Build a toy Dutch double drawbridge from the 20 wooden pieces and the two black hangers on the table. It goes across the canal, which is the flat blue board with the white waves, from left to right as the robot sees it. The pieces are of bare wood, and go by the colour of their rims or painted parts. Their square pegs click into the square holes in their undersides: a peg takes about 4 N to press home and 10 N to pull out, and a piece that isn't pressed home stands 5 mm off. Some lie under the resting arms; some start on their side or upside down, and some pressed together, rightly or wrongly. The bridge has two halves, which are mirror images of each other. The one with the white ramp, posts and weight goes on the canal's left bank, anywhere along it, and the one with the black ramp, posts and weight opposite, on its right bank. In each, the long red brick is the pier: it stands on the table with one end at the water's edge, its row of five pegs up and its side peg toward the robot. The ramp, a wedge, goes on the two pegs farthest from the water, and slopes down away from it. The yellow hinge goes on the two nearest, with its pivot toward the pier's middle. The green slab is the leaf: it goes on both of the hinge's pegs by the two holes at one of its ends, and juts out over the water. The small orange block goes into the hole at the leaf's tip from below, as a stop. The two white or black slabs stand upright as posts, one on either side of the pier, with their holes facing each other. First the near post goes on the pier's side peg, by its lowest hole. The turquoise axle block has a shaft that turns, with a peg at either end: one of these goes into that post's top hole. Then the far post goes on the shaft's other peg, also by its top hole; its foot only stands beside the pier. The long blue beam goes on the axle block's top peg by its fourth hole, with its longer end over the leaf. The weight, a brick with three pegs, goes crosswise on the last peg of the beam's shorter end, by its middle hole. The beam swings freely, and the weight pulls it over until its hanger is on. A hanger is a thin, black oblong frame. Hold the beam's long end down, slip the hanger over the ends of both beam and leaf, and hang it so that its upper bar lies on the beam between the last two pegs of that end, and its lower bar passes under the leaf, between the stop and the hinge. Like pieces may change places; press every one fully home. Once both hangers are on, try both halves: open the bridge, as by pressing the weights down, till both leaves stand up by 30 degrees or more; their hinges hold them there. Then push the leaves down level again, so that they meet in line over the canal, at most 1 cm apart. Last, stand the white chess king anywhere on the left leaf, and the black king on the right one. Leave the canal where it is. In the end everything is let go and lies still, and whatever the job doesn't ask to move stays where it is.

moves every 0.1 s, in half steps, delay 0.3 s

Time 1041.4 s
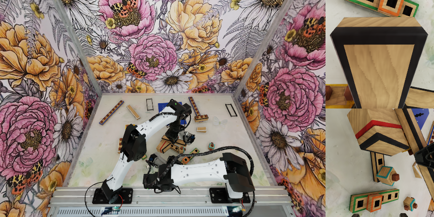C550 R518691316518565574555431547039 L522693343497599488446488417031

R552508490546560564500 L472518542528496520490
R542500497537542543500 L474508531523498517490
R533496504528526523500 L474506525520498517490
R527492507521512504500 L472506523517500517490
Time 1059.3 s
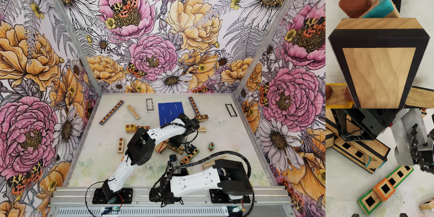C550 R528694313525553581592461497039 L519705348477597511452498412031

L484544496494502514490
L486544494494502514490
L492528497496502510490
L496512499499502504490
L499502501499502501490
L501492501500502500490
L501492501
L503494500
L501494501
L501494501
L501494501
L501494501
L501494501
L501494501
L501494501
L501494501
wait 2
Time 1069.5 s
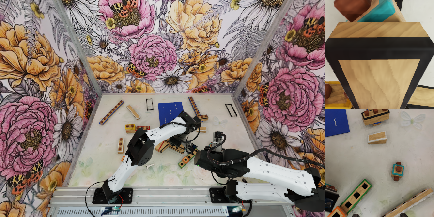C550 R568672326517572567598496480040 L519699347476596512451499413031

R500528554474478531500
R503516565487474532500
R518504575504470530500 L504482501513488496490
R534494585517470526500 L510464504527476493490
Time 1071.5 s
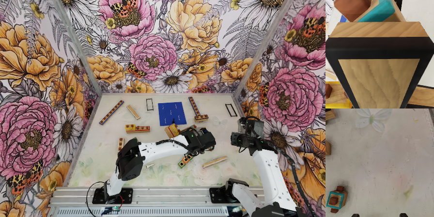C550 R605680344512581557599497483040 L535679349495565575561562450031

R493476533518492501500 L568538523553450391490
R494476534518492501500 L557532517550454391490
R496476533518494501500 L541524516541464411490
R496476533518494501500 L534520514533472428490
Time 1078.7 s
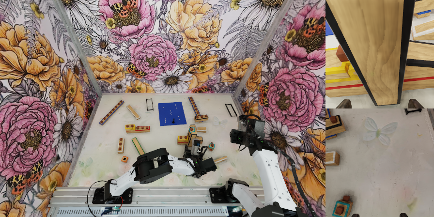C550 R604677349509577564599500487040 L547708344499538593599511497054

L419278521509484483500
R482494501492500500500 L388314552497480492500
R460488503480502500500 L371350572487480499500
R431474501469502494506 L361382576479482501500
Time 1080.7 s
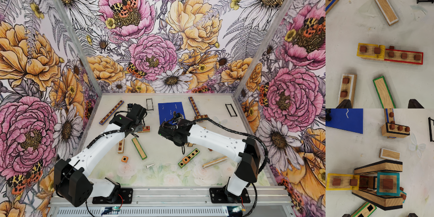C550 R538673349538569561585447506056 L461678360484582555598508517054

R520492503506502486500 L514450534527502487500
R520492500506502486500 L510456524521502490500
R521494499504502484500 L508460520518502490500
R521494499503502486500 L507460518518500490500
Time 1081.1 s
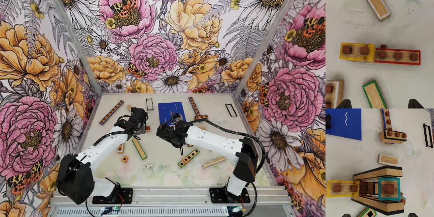C550 R538672350539566564585447504056 L464682364488581558599505514054

R523494500503502486500 L507460518518500490500
R523494500503502486500 L504460518518500490500
R521494499503500486500 L506460517517500492500
R521494499501500484500 L506460517517500492500
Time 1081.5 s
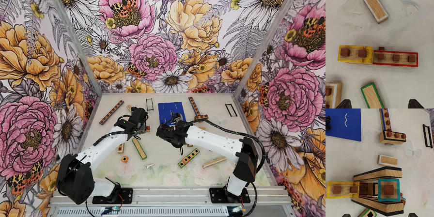C550 R538672350539566565585447503056 L464682364489580558599504514054

R521494499501500484500 L506460517517500492500
R521494499501500484500 L506460517517500492500
R521494499501500484500 L506460517517500492500
R521494499501500484500 L506462517517500492500
R521494499501500484500 L504466513516500493500
R520494497501500484500 L501474510511500494500
R520496497501500484500 L501482507508500497500
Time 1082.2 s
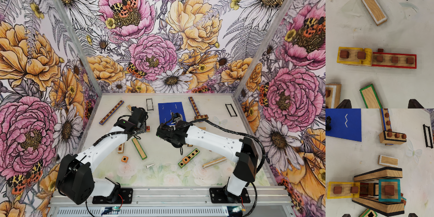C550 R537672351539566565585447503056 L464680365490579561599502514054

R518498496500500486500 L501486504
R516500496500500489500 L500486503
R514500497499500490500 L500488503
R513500496499502490500 L500488503
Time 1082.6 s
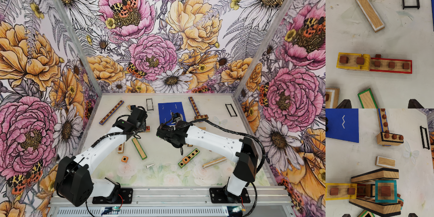C550 R538671351540564566584445502056 L465679366491577563599500514054

R513498496500502492500 L500488503
R511498497499500493500 L500488503
R511498497499502493500 L500488503
R511498497499500493500 L499490501
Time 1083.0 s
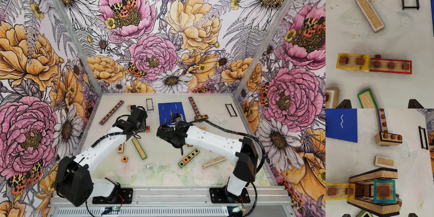C550 R539671351541564565583444502056 L465678366491577563599500514054

R510498496499500493500 L500492500
R510498496499500493500 L500494500
R510498496499500493500
R511498497499500493500
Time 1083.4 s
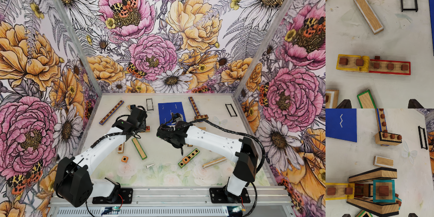C550 R539671351541564565583444502056 L465677366492576564599499514054

R520512509500500492500
R525522517500500492500
R523524520501500493500
R518514524
R513506524
R511504523
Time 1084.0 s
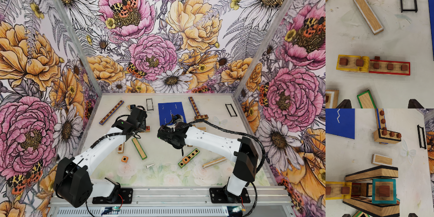C550 R542675351544563564580440504056 L465677366492576564599499514054

R513500521
R508494517
R508492514
R508492514
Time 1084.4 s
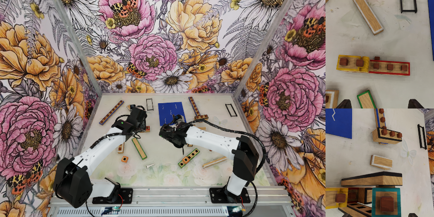C550 R543679354545562564580440503056 L465677366492576565599499514054

R513494516
R513492513
R510488510
R506484506504500504500
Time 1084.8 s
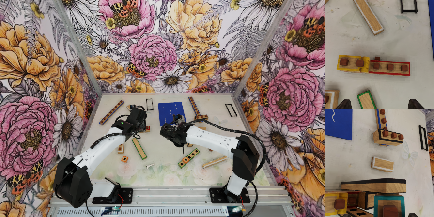C550 R544680356544562564579439504056 L464677366491576565599499514054

R506482506504500504500
R507482504
R507482504
R506482503504500504500
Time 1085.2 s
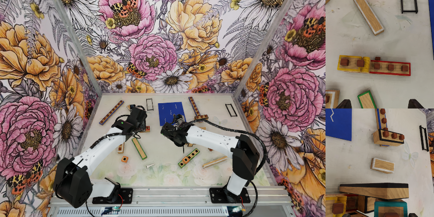C550 R544681357544562564579439504056 L464677366491576565599499514054

R507482501504500504500
R507482501504500504500
R507482501504500504500
R507482501
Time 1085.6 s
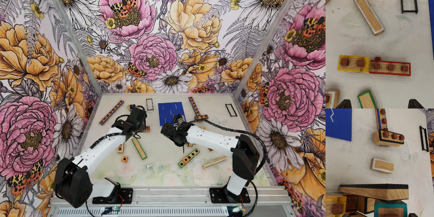C550 R544681357544562565579439504056 L464677366491576565599499514054

R507484501
R507484501
R507484501
R507484501
R507484501
R507486501
R504490501
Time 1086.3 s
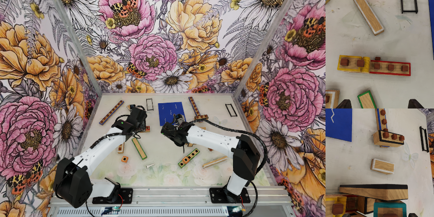C550 R544681357544562565580440504056 L464677366491576565599499514054

hold
hold
hold
R500500500501502499470
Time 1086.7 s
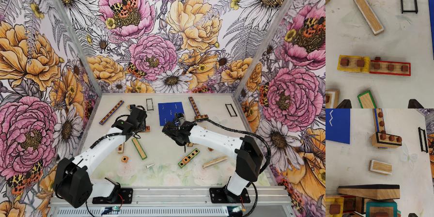C550 R545679357543562566581441503056 L464677366491576565599499514054

R501500501501502499470
R500502500501500499484
R500502500500500500495
R500502500500502500495
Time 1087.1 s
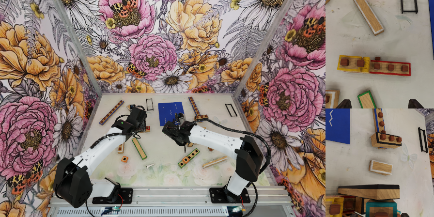C550 R545679357543562566581441503031 L464677366491576565599499514054

R499502501500502500495
R499502501500500500505
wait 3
R500500500500500511500
R503498500500500520500
R504498499499500530500
R500498500497500537500
R497498500497498540500
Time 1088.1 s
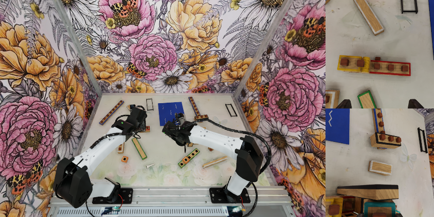C550 R546678357541562566582443503031 L464677366491576565599499514054

R492498500498498541500
R487498501498496541500
R484498501498496541500
R483498503497496542500
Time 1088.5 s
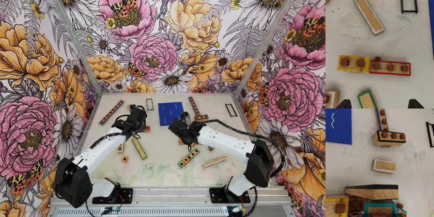C550 R549678357532569565590456502031 L464677366491576565599499514054

R483500503498496544500
R483500503498494544500
R483500503498494544500
R483500503497494542500
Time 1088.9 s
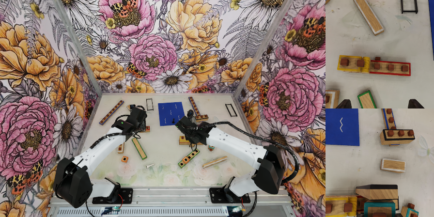C550 R550678357520573565596472501031 L464677366491576565599499514054

R480500503497494542500
R477500503498494533500
R476500501500492523500
R475500503499492516500
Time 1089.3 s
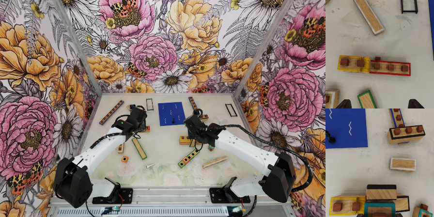C550 R551678357507576565600490500031 L464677366491576565599499514054

R475500503499494513500
R475500503499494513500
R475500503499494513500
R475500503499494513500
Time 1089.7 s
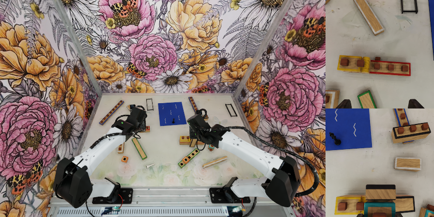C550 R551678357504576565600495500031 L464677366491576565599499514054

R475500503500494511500
R475500503500494511500
R475500503500494511500
R475500503497494511500
R475500503499494513500
R477500503499494510500
R477500503499494510500
R477500503499494510500
R477500503499494510500
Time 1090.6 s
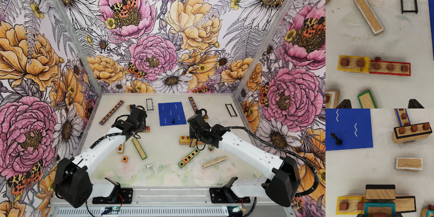C550 R551678357503576565600496501031 L464677366491576565599499514054

R477500503499494510500
R477500503499494510500
R480500503499494510500
R483500503499496507500
R490502501
R494500503
R496502501
R496500501
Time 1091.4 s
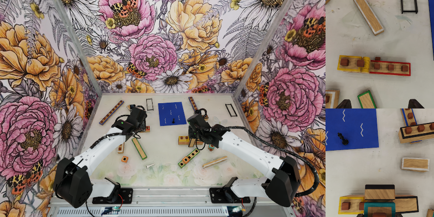C550 R549678357499577564600499503031 L464677366491576565599499514054

R496502501
R496502501499498501524
R496502501499498501524
R497500503500500500515
hold
R506500503
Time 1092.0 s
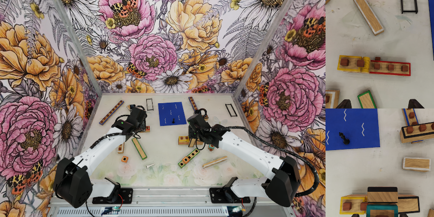C550 R548678357497577564600501504054 L464677366491576565599499514054

R506500503
R503478486 L480482508500494500500
R502456467 L462464515500488500500
R468446470496496493500 L432434522499478501500
R434438479493488493500 L408418521496472501500
R401458494486484489500 L392418508492468503500
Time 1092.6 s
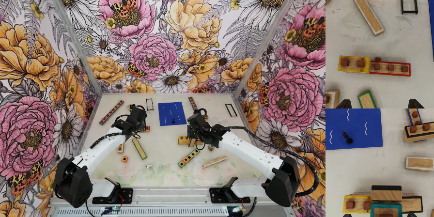C550 R547677356496578563600501505054 L463674368490575566599498517054

R385494498477480483500 L385430495486466503500
R376526491472476480500 L384442477482468504500
R371536484470474482500 L386444467479468504500
R371544473472474483500 L398454457480470503500
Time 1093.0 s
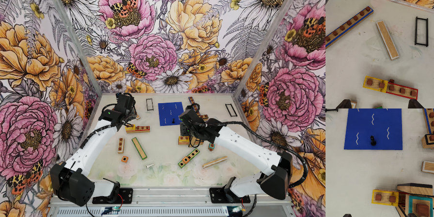C550 R530667355488579560599502516054 L446655373479571568593494535054

R371552467473474484500 L412462454479474501500
R378568457472474483500 L449494463479486501500
R384578452473474482500 L477516474480494500500
R393588443473474482500 L499532484480500500500
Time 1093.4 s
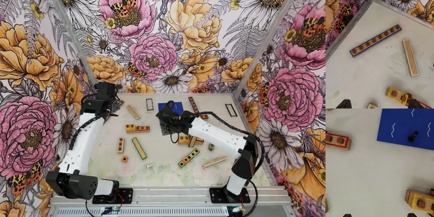C550 R505673355484587547595501531054 L428641370467571563585494552054

R401596435475474480500 L500530492483502500500
R417600430476474479500 L501526496486502500500
R428600430479476479500 L501522499489502500500
R458596446483482480500 L504522499489502500500
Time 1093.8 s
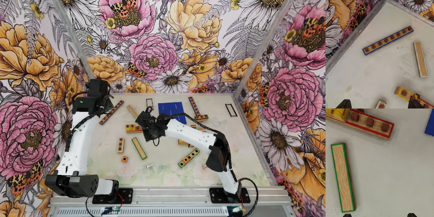C550 R483686348482592533590502544054 L425640367464573558583496555054

R479588465489488483500 L504520499489502500500
R501558482492494486500 L503520500489502500500
R506530492496496490500 L501520499490502499500
R509516494500498492500 L503518500492502500500
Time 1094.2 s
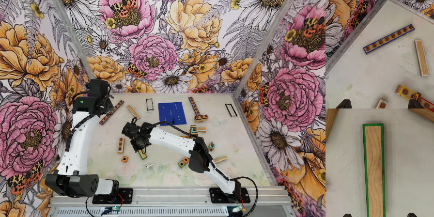C550 R471701340484596523585502553054 L425640367464573558583497555054

R508512497501498493500 L503518500492502500500
R508512497500498492500 L503518500492502500500
R513514499500498492500 L503518500492502500500
R514514497501498490500 L503518500492502500500
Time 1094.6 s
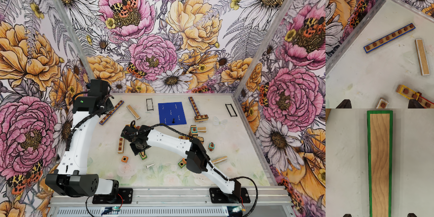C550 R470703339484596521584502554054 L425640367464574557583497556054

R513514496501498490500 L503518500492502500500
R516514496500498489500 L501518499492502500500
R517514497500500489500 L503518500492502500500
R517514497500500489500 L503516500492502500500
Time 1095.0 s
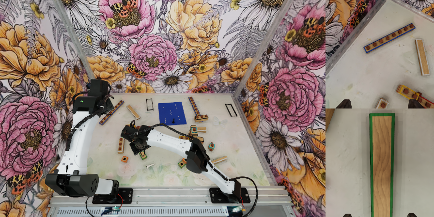C550 R469703339483596521584503554054 L425640367464574557583497556054

R516514496500500489500 L503516500492502500500
R516514496500498489500 L501516499492502500500
R516514496500500489500 L501516499492502500500
R517514497500500489500 L501516499493502499500
R516514496500500489500 L503516500493502499500
R516514496500500489500 L503516500492502500500
R516514496500500489500 L504514501493502499500
R517514497500500489500 L503514500493502499500
R517514497500500489500 L503514500493502499500
R516514499501500490500 L503514500493502499500
R514512497501500490500 L504514499493502499500
R516512499501500490500 L504514499493502499500
R516512499501500490500 L506514500493502499500
R516512499501500490500 L503514500493502499500
R506530503501500493500 L503514500494502500500
R499544507501500493500 L503514500493502499500
R496548507503500494500 L503514500493502499500
R497552508503500494500 L503514500494502500500
R499544510 L506514500493502499500
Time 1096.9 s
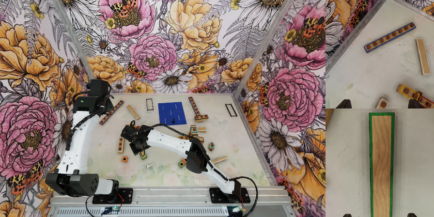C550 R469704339483596521584503554054 L425641367464574557583497556054

R500538511 L506514500493502499500
R501536510 L503514500493502499500
R501532507 L503514500494502500500
R503532506503500494500 L503514500494502500500
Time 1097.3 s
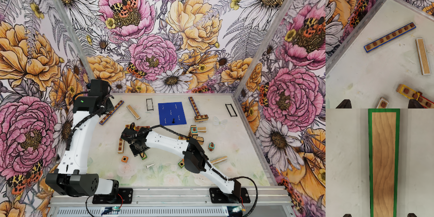C550 R468710340484596521584503554054 L425641367464574557583497556054

R504532507503500494500 L503514500494502500500
R504532507503500494500 L501514499493502499500
R504532507503500494500 L501514499493502499500
R506528506501500493500 L503514500494502500500
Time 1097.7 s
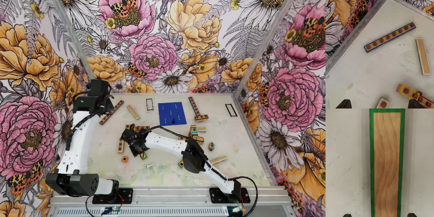C550 R467712340483596521584503554054 L425641367464574557583497556054

R508524506501500493500 L506514500494502500500
R508518506501500493500 L504514501494502500500
R508510506 L503514500494502500500
R507508504 L500514500494502500500
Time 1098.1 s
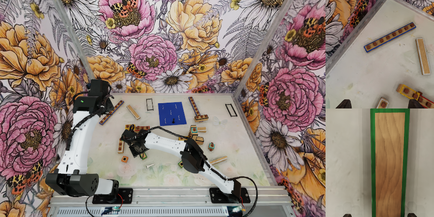C550 R467715340484596521584502554054 L425641367464574557583497556054

R507508504 L500514500494502500500
R506508506 L501514499494502500500
R507508504 L503514500493502499500
R507508504 L503514500493502499500
R506506506 L503514500494502500500
R506506506 L506512500494502500500
R507508504 L504512499494502500500
R507506504 L503512500494502500500
R507506504 L501512499
R507506504 L501512499494500500500
R508506506 L501512499494500500500
R507506504 L501512499494500500500
R507506504 L501512499494500500500
R507506504 L501512499494500500500
R507506504 L500512500
R507506504 L500508500
R507506504 L501506499
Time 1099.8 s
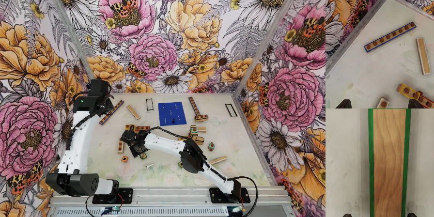C550 R467716340484597521584502554054 L425641367464575556583498555054

R506506503
R506504503
hold
R501496501
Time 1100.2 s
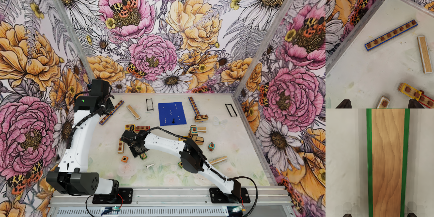C550 R468716341486597521584500554054 L425642367464575555583499555054

R501496501501500501460
R501496501501500501460
R501496501500500500466
R501496501500500500470
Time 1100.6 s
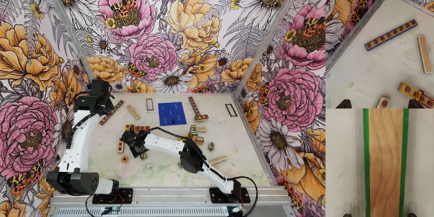C550 R468717341486597522584500554035 L425642367464575555583499555054

R500496500500500500470
R500496500500500500470
hold
hold
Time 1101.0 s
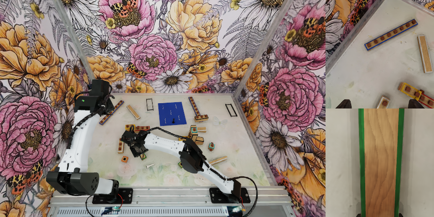C550 R468717341486597522584500555031 L425643366464576555583499555054

hold
hold
hold
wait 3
R499480501 L506518497492506500500
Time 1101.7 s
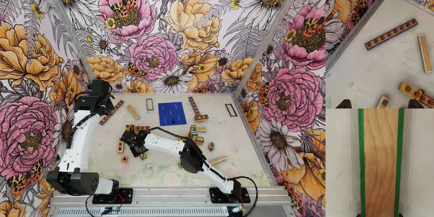C550 R468717341487597522584499555031 L425643366464576555583499555055

R497460503 L514538494483512500500
R514420506503504503490 L530570485469524500500
R537394509503506500490 L541594479456534498500
R575372510504510499490 L552618465445544496500
R592332516510514504490 L558630453438550494500
R609310516514518511490 L561632437434554493500
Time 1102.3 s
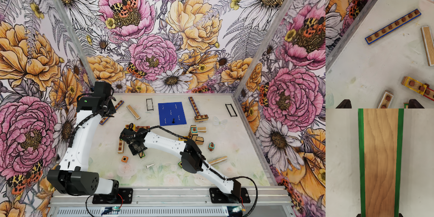C550 R468711341486597522584499554031 L427651364467581548587506549055

R617314513517520511490 L561626425434556490500
R630346500514520509490 L560618412432556486500
R636378495513520504490 L557612401431556484500
R646402485511520503490 L553602394432552483500
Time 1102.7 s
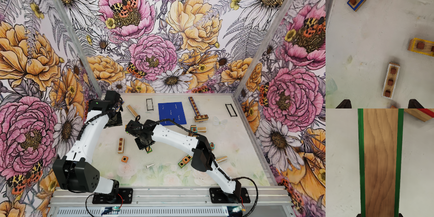C550 R483688344487595527587498549031 L435671356477594526596517523055

R649408482513522504490 L547592388432550480500
R654416474514522506490 L538576394441542480500
R656422469516524507490 L533564400446536480500
R659442461514524506490 L523558418460526483500
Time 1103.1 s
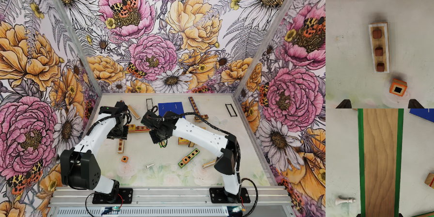C550 R504672342489594532591496541031 L443688342486599499599514493055

R660456457516524504490 L516556434469518486500
R650478455514524503490 L511538458480510489500
R639490458514522503490 L511518480489504491500
R591496475510516501490 L511504492493502493500
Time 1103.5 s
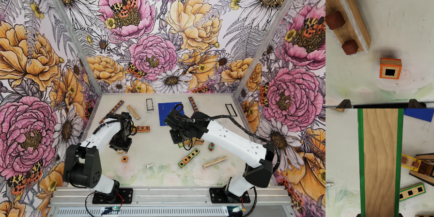C550 R529662336490591540595496532031 L445699330490597480597505477055

R548500489507512501490 L510502490493502493500
R516502501504508501490 L509502489492502494500
R507510501501506501490 L507502487492502494500
R506508503 L507500487492500494500
